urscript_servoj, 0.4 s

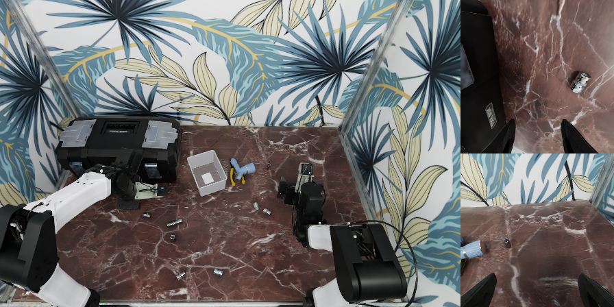R joints 3 87 23 44 6 5, 394 -299 102, 93 -5 -36, -7 -100 -4, 91. L joints -14 93 61 -41 -9 72, 343 246 75, 32 8 -95, -94 -7 -32, 53. Camera -108 -61 880, 62 -1 -78, 0 -100 1
servoj([0.0569, 1.5138, 0.4006, 0.7719, 0.1032, 0.0837]) # right
rq_move(0) # right
servoj([-0.2441, 1.6214, 1.0723, -0.7079, -0.1517, 1.2580]) # left
rq_move(106) # left

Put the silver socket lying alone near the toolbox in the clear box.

servoj([-0.2497, 1.7420, 1.2203, -0.9503, -0.0479, 1.5968]) # left
rq_move(109) # left
